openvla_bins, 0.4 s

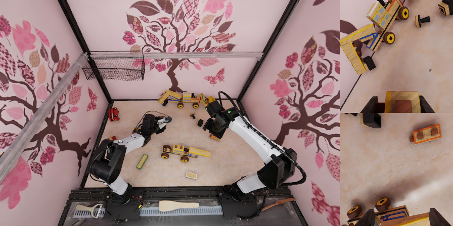R 240 110 801, -2 40 92, 83 51 -21, 59. L -43 54 917, 49 -30 82, 48 88 3, 43. Camera 887, 0 -63 -77

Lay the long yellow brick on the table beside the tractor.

106 100 129 129 111 103 163 165 144 117 142 132 159 80
